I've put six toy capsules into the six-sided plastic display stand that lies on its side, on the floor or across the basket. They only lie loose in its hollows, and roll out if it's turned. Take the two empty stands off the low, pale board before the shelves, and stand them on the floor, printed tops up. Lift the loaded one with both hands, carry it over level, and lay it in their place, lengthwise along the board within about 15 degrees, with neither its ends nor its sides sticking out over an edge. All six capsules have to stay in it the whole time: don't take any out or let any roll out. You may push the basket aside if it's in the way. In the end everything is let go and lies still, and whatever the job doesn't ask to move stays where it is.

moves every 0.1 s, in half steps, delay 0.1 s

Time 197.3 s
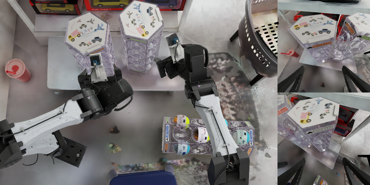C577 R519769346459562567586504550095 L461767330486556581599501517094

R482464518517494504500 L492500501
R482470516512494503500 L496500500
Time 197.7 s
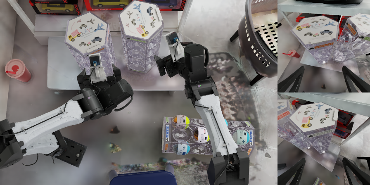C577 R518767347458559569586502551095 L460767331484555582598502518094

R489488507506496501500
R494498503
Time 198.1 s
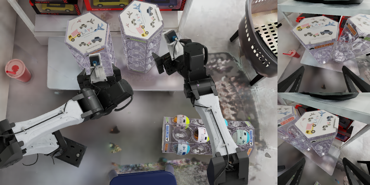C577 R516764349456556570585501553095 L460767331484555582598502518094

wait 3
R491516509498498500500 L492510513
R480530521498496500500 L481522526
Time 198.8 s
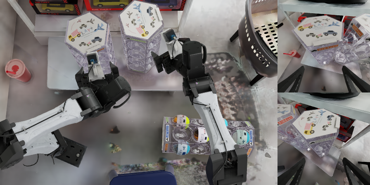C577 R515767351455556569584501554095 L457769333481554582598503521094

R472532532 L505526542500508496500
R480516531 L517520538500510496500
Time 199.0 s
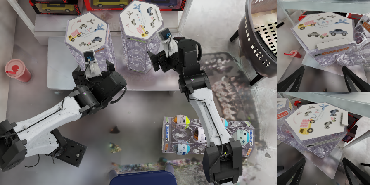C577 R512773353454557568584502555095 L454772337479555581597503523094

R492504533 L528518535500510496500
R498500534 L532522530498510498500
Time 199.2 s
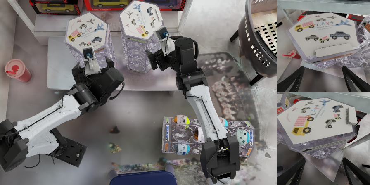C577 R511775356454557568583502555095 L454773340480554582597502522094

R500506532 L530524529498508498500
R499516528 L524522529498508498500
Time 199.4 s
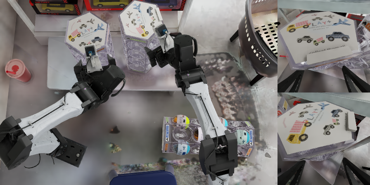C577 R510774359453556568583501556095 L455775342481554582598502522094

R497518523 L516520528498506498500
R496520517 L511516525500506498500
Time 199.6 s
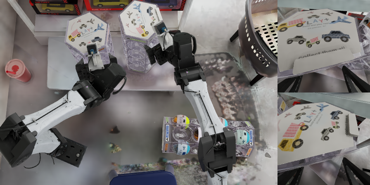C577 R509775361453555569583501556095 L456776344481555582598503521094

R495516513 L509516521498506498500
R497510506 L510514515498508498500
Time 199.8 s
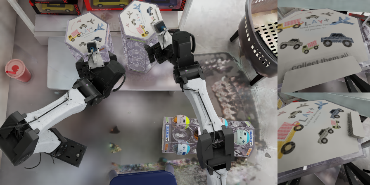C577 R509777363453555569583501556095 L456777346481554582598502522094

R493508505 L510516513498508498500
R491510505 L507518511498508498500
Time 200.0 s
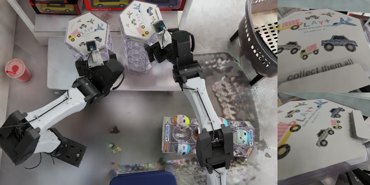C577 R508777363453555569583501556095 L455777347481554582598502522094

R489514507 L506520513496506500500
R491516505 L506518513496506500500
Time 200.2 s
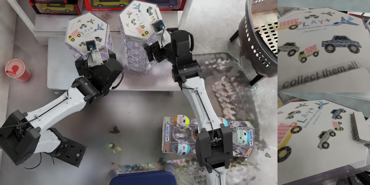C577 R507777364452555569582501557095 L455778348481554582598502522094

R496514502 L509514509496508498500
R502510500496504498500 L513510505498508498500
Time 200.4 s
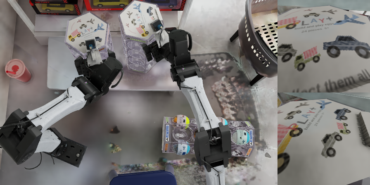C577 R506778364452555569582501557095 L454779349481554582598502522094

R504506502 L512510501498508498500
R506506499496504498500 L512508501498506498500
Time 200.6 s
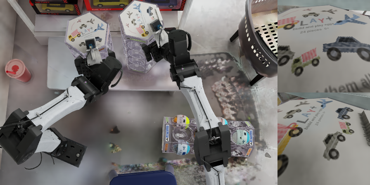C577 R506778364452555568582501557095 L454779349481554582598502521094

R506508499496504498500 L512508501498506498500
R506510499496504498500 L510506501
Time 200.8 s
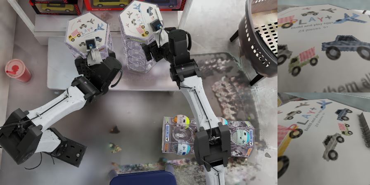C577 R506778365452555569582501557095 L455779349482555582598502520094

R504508500496504498460 L508506499498504500460
R504506500498502500460 L504506500498502500460
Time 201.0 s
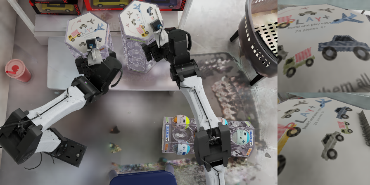C577 R506779365453555569583500556085 L455779349483555582598501519085

R502504498498502500460 L500506498498502502460
R500504498498500500460 L500506498498500502460
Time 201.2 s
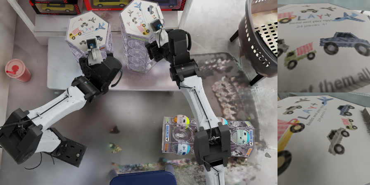C577 R506779365454556569583500556072 L456779349484555582598500519072

R500504498498500500460 L500506498498500502460
R500504498498500500460 L500506498498500502460
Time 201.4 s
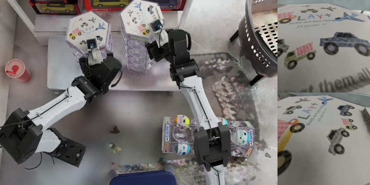C577 R506779365454556569583500556072 L456779350484555582598500519072

R500504498 L498504498
R500504498 L498504496
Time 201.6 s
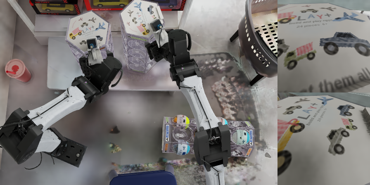C577 R506779365454556569583500556072 L456779350484555582598500519072

R500504498 L498504496
R500504498 L496504498
L496504498
R500504498 L496504498
L498504496
R500504498 L498504496
L498504498
R500504498 L496504498
L496504498
L498504496
L498504496
L498504498
L498504498
L498502498
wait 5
R500486496 L496484498
R497470494 L494464497500498500490
R492454483 L475446493500492500490
R486436471500498502490 L458430487502488500490
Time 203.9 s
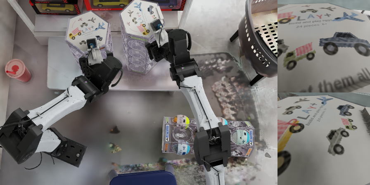C577 R506779364454557568583501556072 L455779349483556581598502519072

R477430457504496502490 L435428482506480497490
R468422439504494502490 L421426483511474493490
